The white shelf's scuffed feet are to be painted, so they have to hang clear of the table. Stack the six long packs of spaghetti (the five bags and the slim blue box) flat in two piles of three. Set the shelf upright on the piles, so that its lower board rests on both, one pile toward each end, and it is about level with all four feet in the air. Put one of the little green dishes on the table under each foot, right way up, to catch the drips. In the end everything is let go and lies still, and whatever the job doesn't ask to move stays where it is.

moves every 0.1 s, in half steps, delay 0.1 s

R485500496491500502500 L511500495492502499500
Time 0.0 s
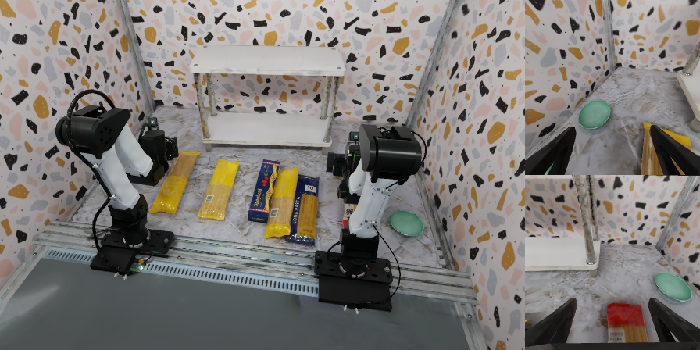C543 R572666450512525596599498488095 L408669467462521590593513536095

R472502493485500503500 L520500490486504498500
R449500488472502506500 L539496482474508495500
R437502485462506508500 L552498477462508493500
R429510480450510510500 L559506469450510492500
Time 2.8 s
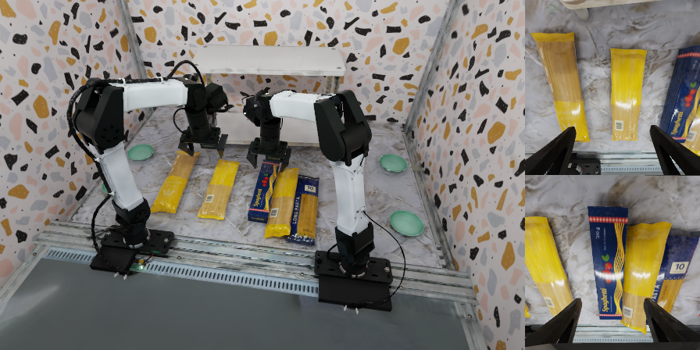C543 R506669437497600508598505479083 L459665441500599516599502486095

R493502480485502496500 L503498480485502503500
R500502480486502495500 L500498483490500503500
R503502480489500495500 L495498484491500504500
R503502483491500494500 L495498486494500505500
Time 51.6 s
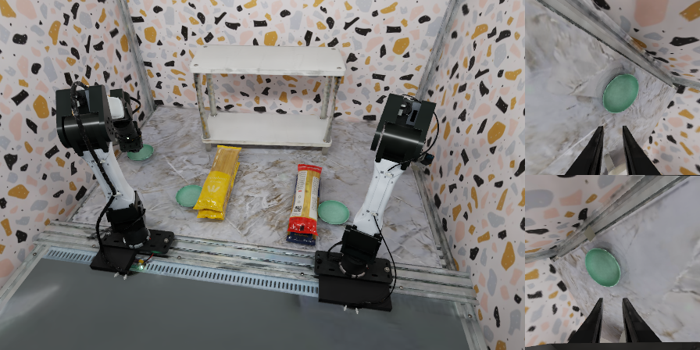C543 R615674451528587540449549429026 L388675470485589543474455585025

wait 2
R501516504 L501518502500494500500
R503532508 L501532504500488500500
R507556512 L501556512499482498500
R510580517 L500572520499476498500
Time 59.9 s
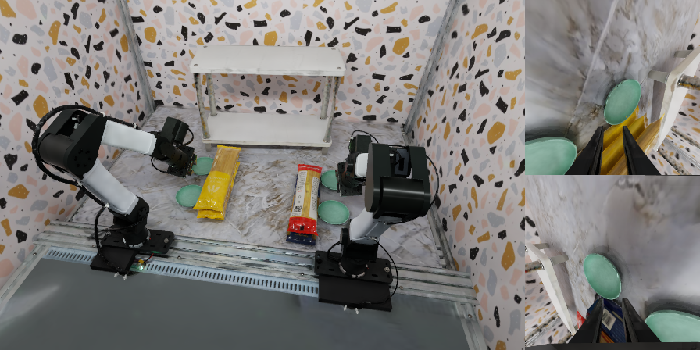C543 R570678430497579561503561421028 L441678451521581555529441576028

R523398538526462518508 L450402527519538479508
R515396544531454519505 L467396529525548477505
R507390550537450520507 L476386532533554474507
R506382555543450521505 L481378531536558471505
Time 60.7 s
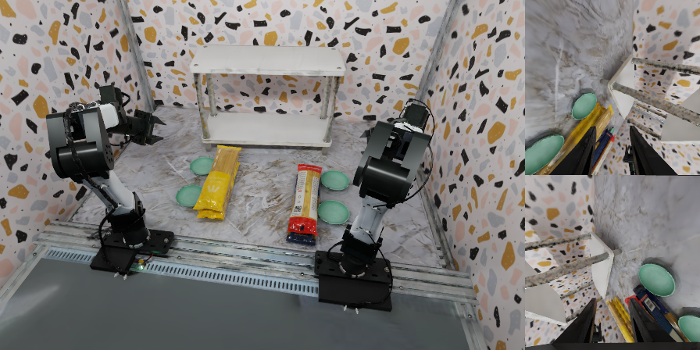C543 R584649448466553578510584447047 L419648465553557563528418550046

R488370578548454522508 L517372554544554465508
R483370585549456523506 L525370561544550465506
R477370597550458520509 L543374572544546465509
R471372606550460520506 L553376583541544465506
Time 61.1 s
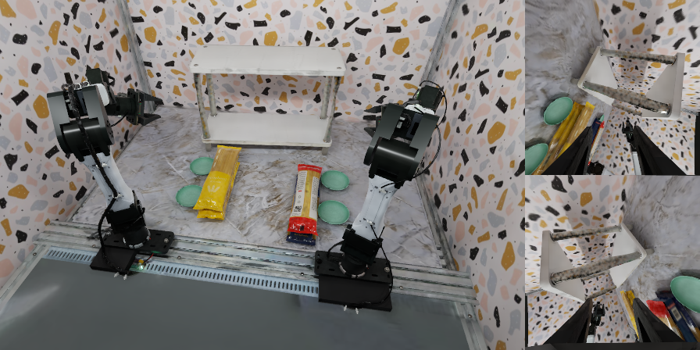C543 R586635462448533579508594466057 L419632477572537559523408530056

R460374611549462519508 L566380590540540466509
R458378612546464518506 L573380596539538469506
R460378611545466517509 L571380597539536469509
R463378609543468515506 L567378597539534472506
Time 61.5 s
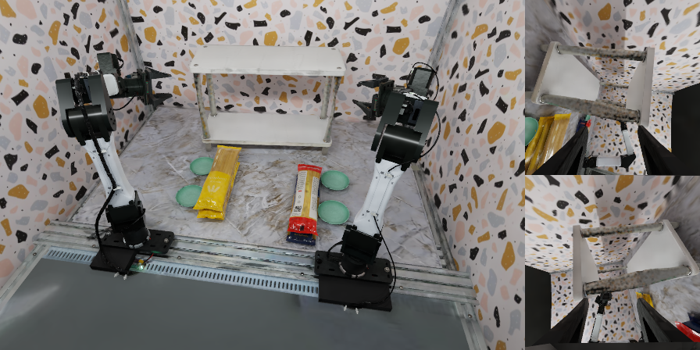C543 R581623483434513574502599485068 L429620494585517550512402514067

R473406567534476510500 L545402561532526479500
R483432525524484505500 L524428522525518489500
R491454494514488502500 L507446492516510495500
R496462491512490499500 L505456489514508499500
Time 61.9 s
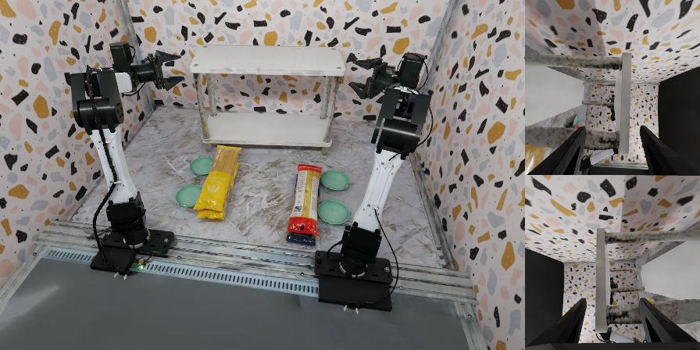C543 R577615493429502570498600495070 L434613503589506544504400506069

R498470491509492498500 L503464490513508501500
R500472493509494498500 L502466489513508501500
R499478496508496497500 L501472492511506502500
R499488498506496498500 L501484494507504500500
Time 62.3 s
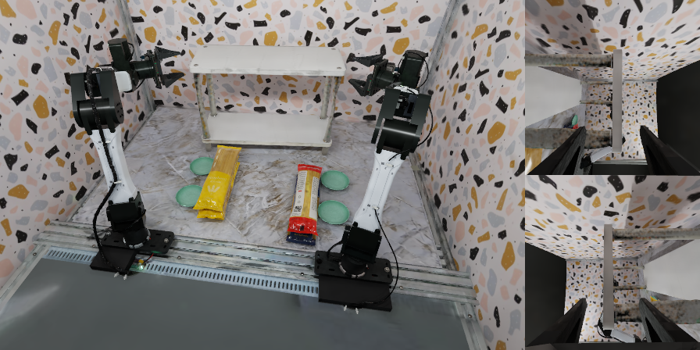C543 R576612492427499568498600499070 L434609502591503542503400501069

R499494498 L501492494
L500496497
R503506500
R504506502
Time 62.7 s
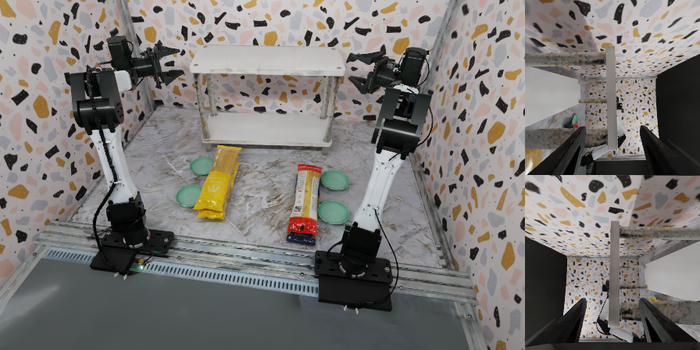C543 R576610492425498567498600501070 L435608501591502541503400499069

R502506503
R504506502
R504504502
hold
hold
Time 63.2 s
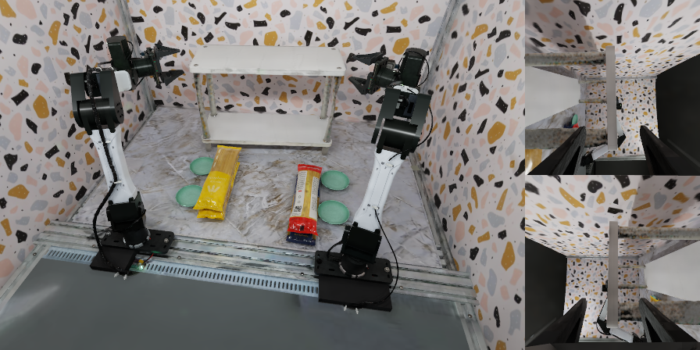C543 R576611492426498567498600500070 L435608501591502541503400499069

hold
hold
hold
hold
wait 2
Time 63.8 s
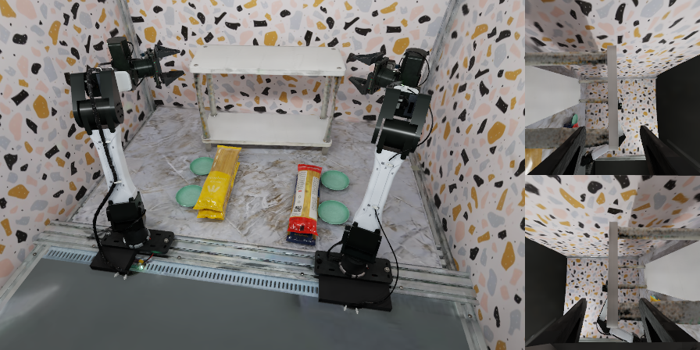C543 R576611492426498567498600500070 L435609501591502541503400499069

hold
R485500516 L515498511
R473498530 L531498522
R459498545498502501495 L546496536501500502494
R451500551498502501495 L556496543501500502494
R451502548 L552504547
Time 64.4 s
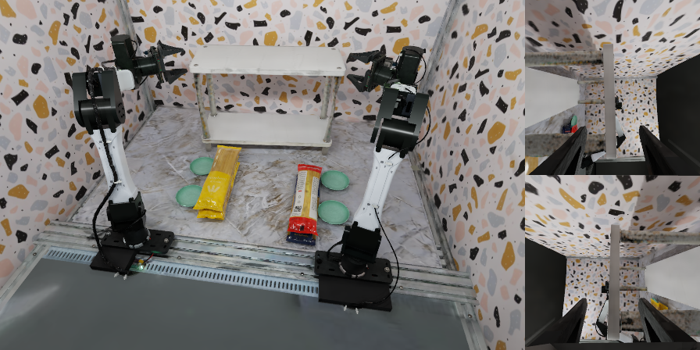C543 R574610496425498567499600502067 L439606502592502540503400497066

R466502538496504501500 L534520542494496499500
R477502529494506502485 L524524539493496500486
R482502526496506501485 L522522536494496499486
R481502524498504501492 L524516532496498501492
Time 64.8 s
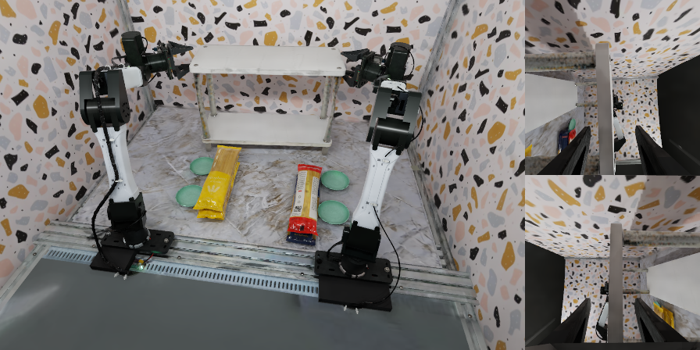C543 R568610502425498567499600501052 L445606506591502541504400497051

R478504521 L523514528
R480506520 L522514526
R480504517 L518516524
R482500516498502501485 L516520525496500501486
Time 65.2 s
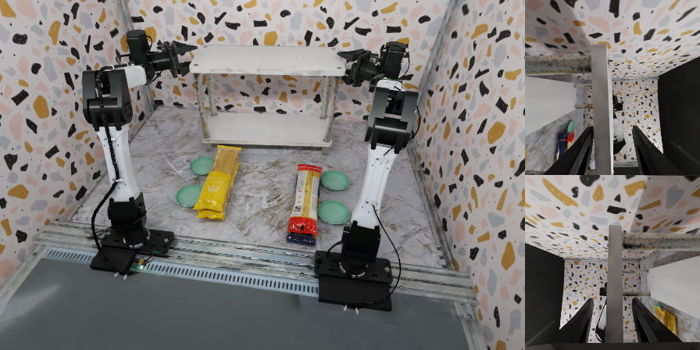C543 R566610505426498567498600501052 L449605508591502541504400497050

R483500515497502500485 L516520525496500501486
R487500512497502500480 L512520523496500501479
R487502509497502500487 L513514521497500500486
R490506507497502500480 L510510517500500500480
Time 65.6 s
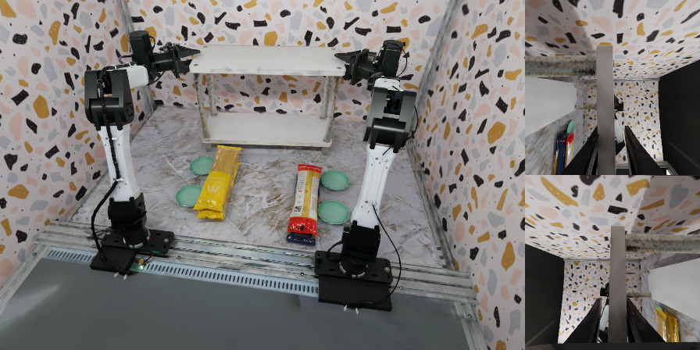C543 R564610506426499567498600500025 L450608509591503541503400500024

R489504505498502501486 L511504515503500500486
R491498504502502499482 L509498513506500501482
R491498504502502499484 L509498513503500500483
R489498505502502499484 L509498513502500499483
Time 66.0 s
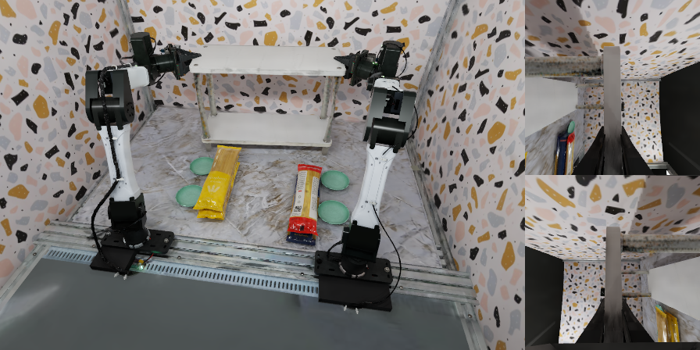C543 R564611506426499567498600499018 L450608509591504541504400500017

R491498504502502499484 L509498513
R491498504 L509498513
R491498504 L508498511
R491498502 L508498507
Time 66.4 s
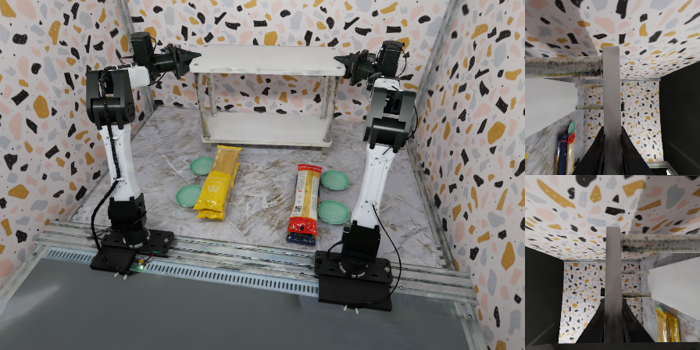C543 R564611506426499568498600499018 L450608511591503540504400499017

R491498502 L508498504
R491498502 L507498502
R491498502 L507498502
R491498502 L507498502
R493498500 L507498502
R493498500 L507498502
R493498500 L507498502
R493498500 L507498502
R493498500 L507498502
R493498500 L507498502
R493498500 L506498501
R493498500 L506498501
R493472500 L506472501
R493446500 L506446501503498500490
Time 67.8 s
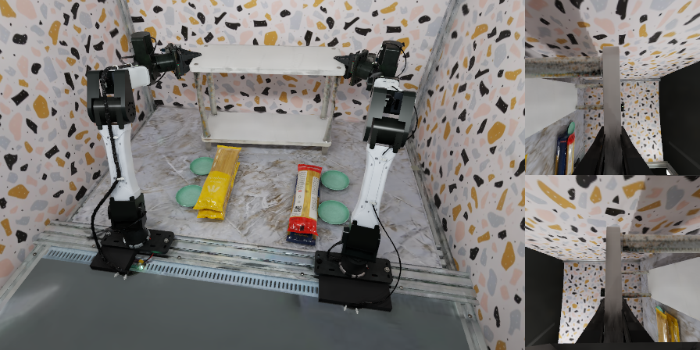C543 R564611507427499568498600499018 L450608511591503540504400499017

R494408495 L508408497
R494372485 L508372487
R497350442510500500490 L514348458507504500490
R496356431514496499490 L513354443514508499490
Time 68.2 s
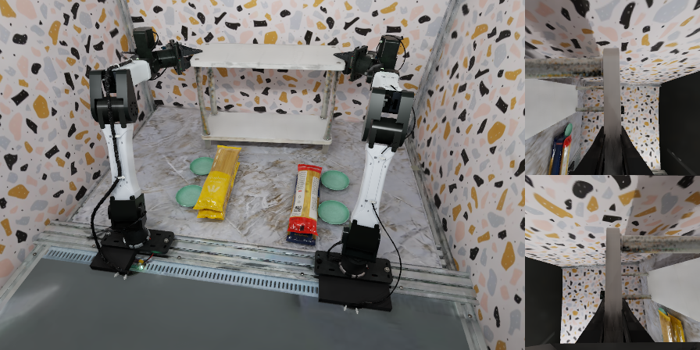C543 R565609511430505571497599490018 L451606516590508543505401509017

R493362430523494498490 L508364437523510498490
R491364434528492497490 L507370438528510497490
R491366437530492498490 L505370439529510496490
R491366437530492498490 L507370438529512496490
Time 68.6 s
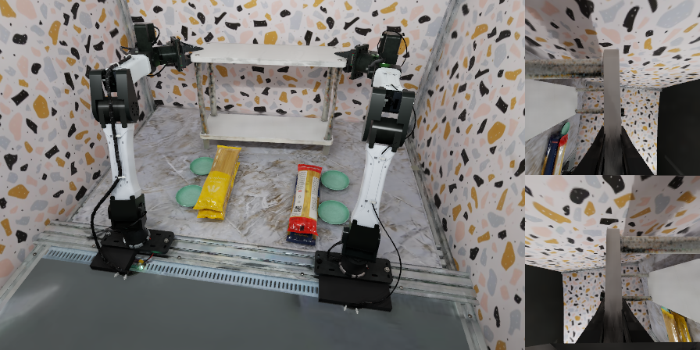C543 R565609510431507572497599487018 L451606516589510544505401512017

R491366437530492498490 L507368438529512496490
R491368437531490495490 L505372439529510496490
R489370441532490496490 L503374440532510496490
R492346412534494495490 L509352424532514496490
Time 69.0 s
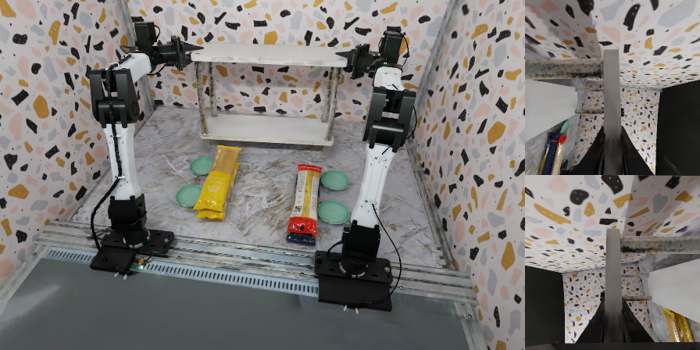C543 R566608508431508572496599485018 L452605516590511543505401514017

R490350415534494495490 L507354425532512496490
R487362425532492496490 L503366430532512496490
R488376422531492495490 L503380426529512496490
R490400413524494495490 L507402425523512498490
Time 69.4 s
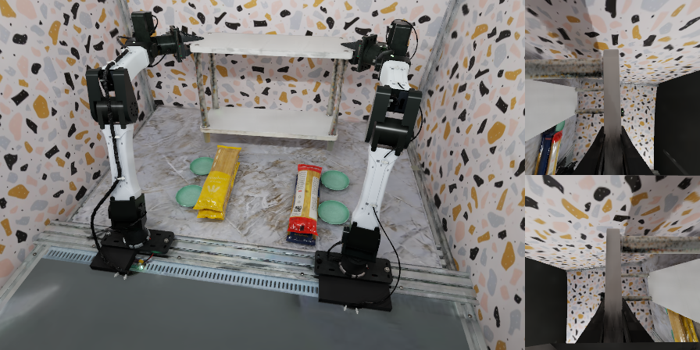C543 R568595500433505574497600491018 L453592510591507541504400508017

R495416402519496496490 L512416422519514499490
R494430420518494497490 L510430433517514500490
R491434417518494497490 L506434424517512500490
R486438411518494497490 L500438416517510500490
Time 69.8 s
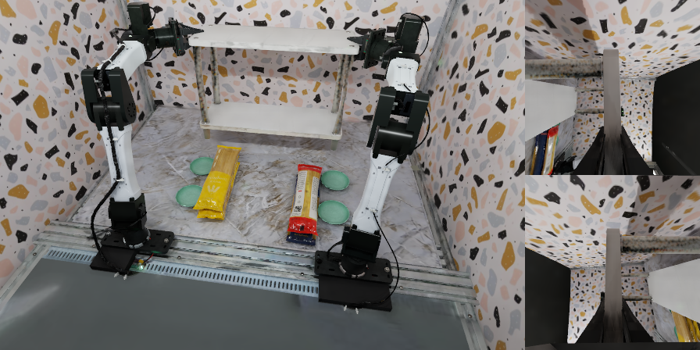C543 R569589490436504577497600492018 L456587505592506538504400507017

R485442402516494495490 L500444406514510499490
R482450394516492495490 L496454394514508499490
R477458395518490494490 L493464389517508500490
R477470408516490495490 L490478398514506499490
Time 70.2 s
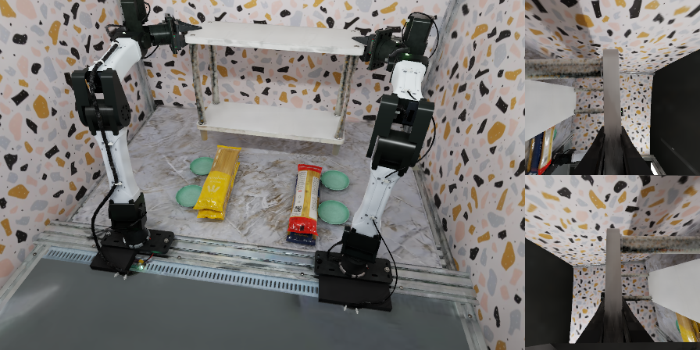C543 R569585474438503578496600493018 L456581491594506535504400506018

R474480415515488494490 L488488402514506499490
R472486419515488494490 L485496405514506499490
R474490425515488494490 L488502412513506501490
R475492422514490492490 L488504409513506501490
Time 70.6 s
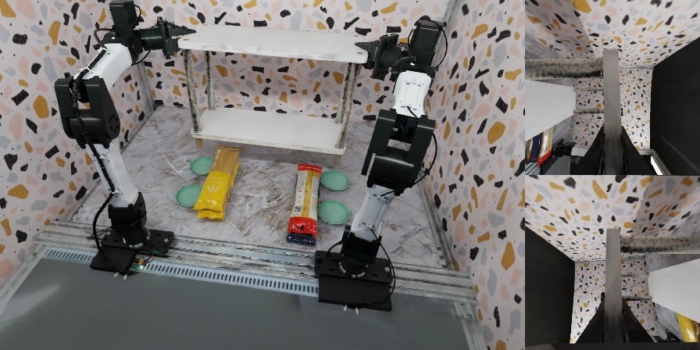C543 R567584460438502578495600493018 L454580477594505535504400505018

R475490419514490492490 L487504408513506501490
R476492426514488492490 L489508414512506499490
R476496423512490493490 L489512414510506500490
R477500425510490493490 L490516415508506501490
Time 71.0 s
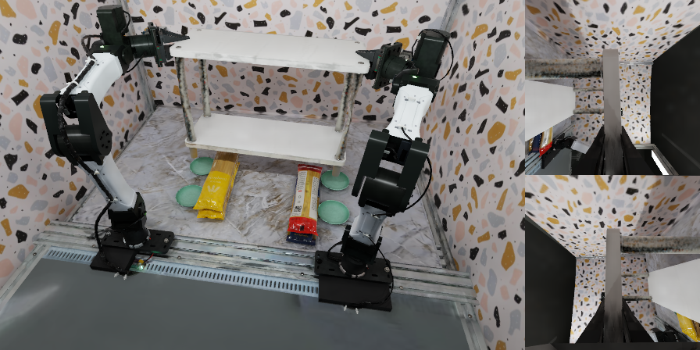C543 R565583446438500578495600496018 L452579463593504535503400502018

R479506431508490494490 L492522424506506501490
R479512431507488492490 L492528422504506502490
R479520431505488494490 L492536422504506502490
R481524444504488495490 L495540436501506502490
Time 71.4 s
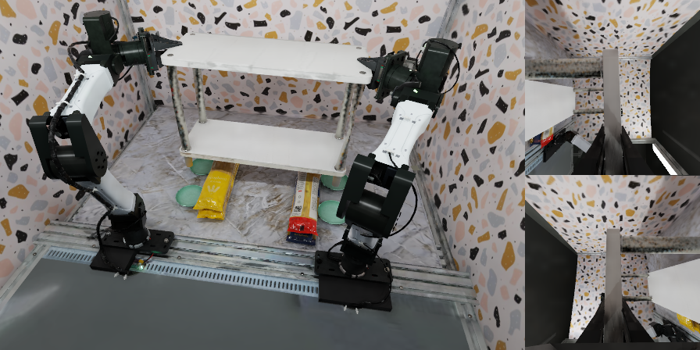C543 R563583434438499579496600498018 L450579451593503535503400500018

R486544463504488495490 L498562457501506502490
R489562481504488495490 L501582477501508502490
R490572497504486495490 L502592493501510502490
R491566504505486494490 L504588502501510502490
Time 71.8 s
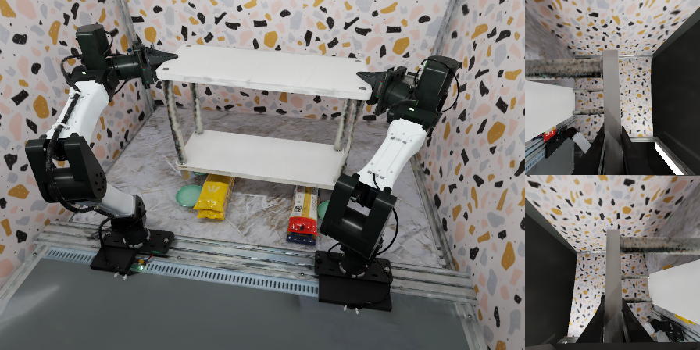C543 R562592426439499579495600497018 L449586442593503537503400501018

R492554506507484492490 L505578504504510502490
R492548506508484491490 L505574504506510501490
R491548504510484490490 L504576502506510501490
R491550504510486490490 L504576502506510501490
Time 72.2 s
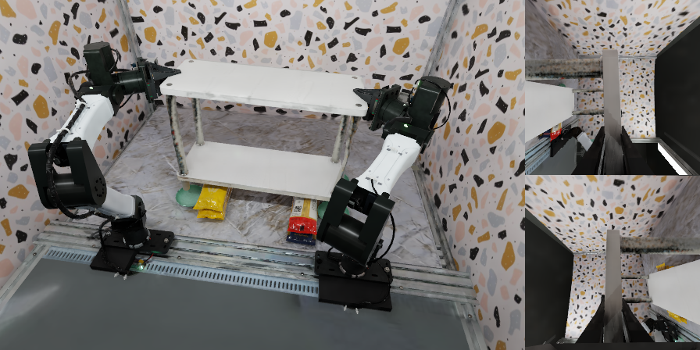C543 R562601426439500579494600496018 L449595443593504537503400502018

R491532504508486491540 L504558502506510501540
R491518504508484491540 L504544502506510501540
R496520508504486495540 L504540502504510502540
R517544527488496507540 L501554514498506504538
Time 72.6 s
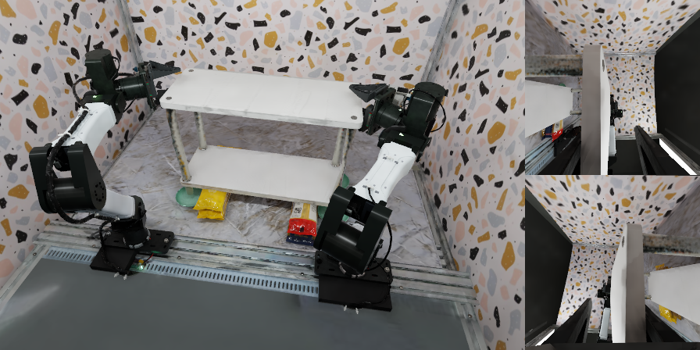C543 R558599423434496575502600507059 L449595441594501535502400498060

R522550533481500511534 L500558517495506504532
R531556539476504515515 L494570529487500502514
R535558541475508516500 L491576539481496501500
R533554538475508516500 L490574540481494501500
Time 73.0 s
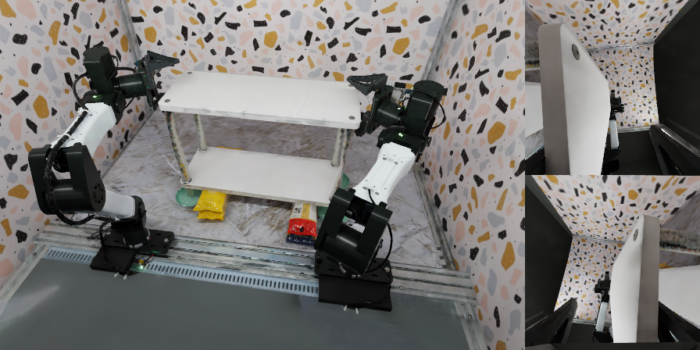C543 R556598423431496572505599510095 L451594438596500529503401490095

R525546527478508514500 L489566535481492501500
R527532517484512512500 L479548528484484502500
R533520508489518508500 L470526520488476501500
R549508499494526505500 L449510518492464499500
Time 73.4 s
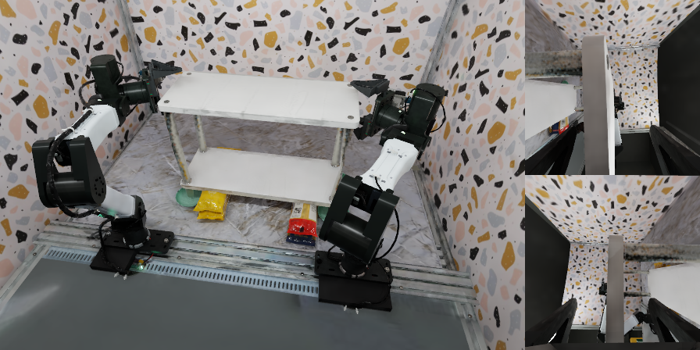C543 R561604426434499575499600501095 L449601442595502532504400496095

R562500494497534502500 L435504516494454499500
R567498490498536501500 L430502517493452498500
R561496492500534503500 L439504518490456497500
R551498495498528504500 L447508519488462494500
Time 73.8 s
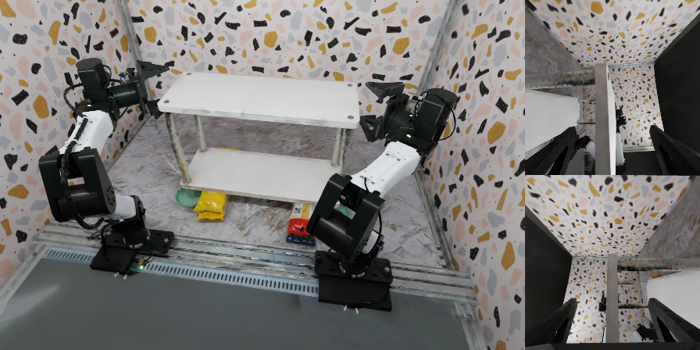C543 R571603425449499586500600501095 L439600443585502552506400493095

R532500496498518504500 L463512517485472493500
R528502497496516505500 L468512514485476493500
R525502497496514505500 L471510511488478494500
R526500498498514504500 L470508510491478494500
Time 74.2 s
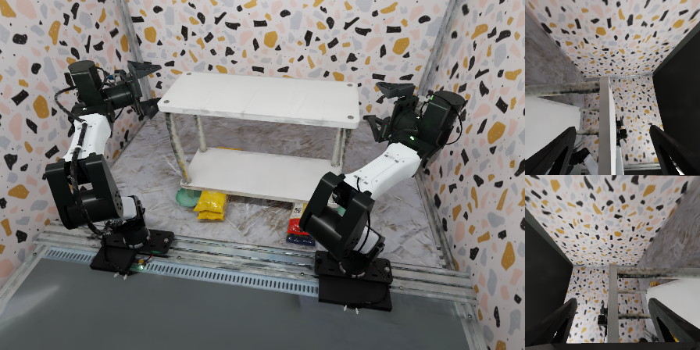C543 R576603424458499591500600501095 L435600445579502562506400496095

R523500498500514503500 L472508509491480494500
R520498497500512503500 L473508510491482494500
R522498496500512503500 L473508510491482494500
R522498496498512504500 L474508509491482494500
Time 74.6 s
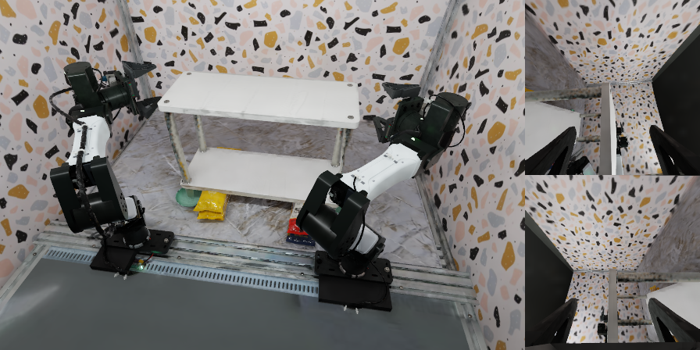C543 R579603423463499593500600501095 L431600446574502567506400496095

R518500497498510504500 L479508505491484494500
R510500500500506503500 L485508503491488494500
R504498499 L489510505490492493500
L489512505490494493500
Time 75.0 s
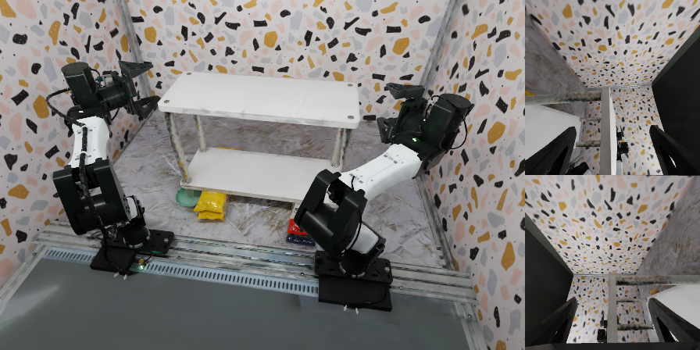C543 R581603423466499594499600501095 L430599446571502570506400496095

L492512506490494493500
L492510506491494494500
L494508505492496496500
L497504502495496496500
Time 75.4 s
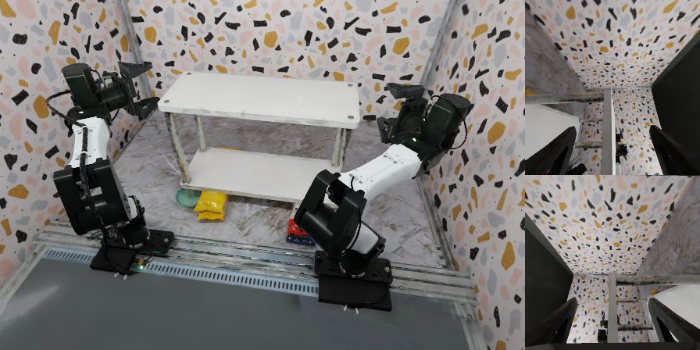C543 R581603423467499594499600501095 L429600447570502572505400499095

L498502501
hold
hold
hold
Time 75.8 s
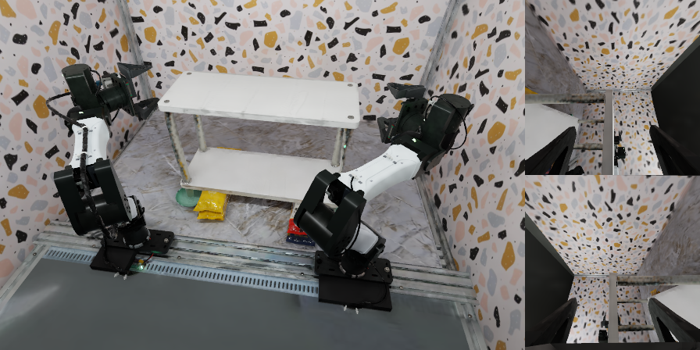C543 R581603423467499594498600501095 L429601447569503573503400501095

hold
hold
hold
hold
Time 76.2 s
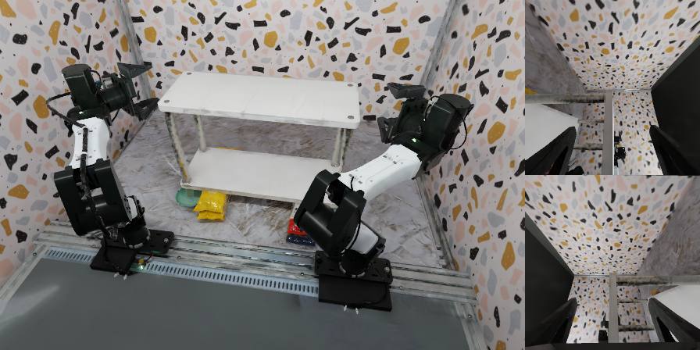C543 R581603423467499594499600501095 L429601447569503573503400501095

hold
hold
hold
hold
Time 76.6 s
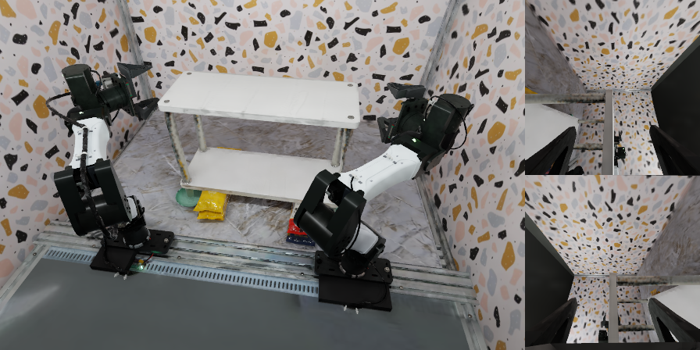C543 R581603423467499594499600501095 L429601447569503573503400501095

hold
hold
hold
hold
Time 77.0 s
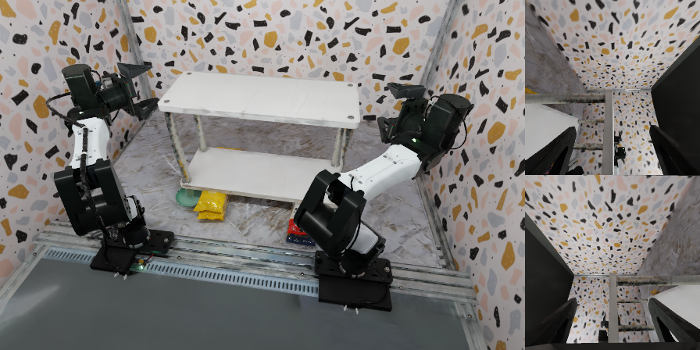C543 R581603423467499594499600501095 L429601447569503573503400501095

done
